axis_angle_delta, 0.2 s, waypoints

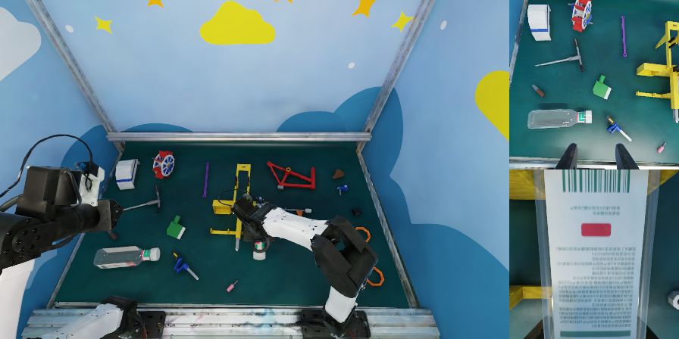R 269 -85 36, 28 -2 -96, -4 -100 1, 63. L 195 278 349, 60 -3 -80, 5 -100 7, 31. Camera -99 -61 871, 63 -1 -78, -1 -100 0

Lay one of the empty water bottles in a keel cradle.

right position: -0.4 -0.3 0.1; rotation: -0.77 0.64 0.00 1.0; gripper: 8.0
left position: 1.3 1.1 -1.5; rotation: -0.32 0.29 0.90 15.1; gripper: 3.7
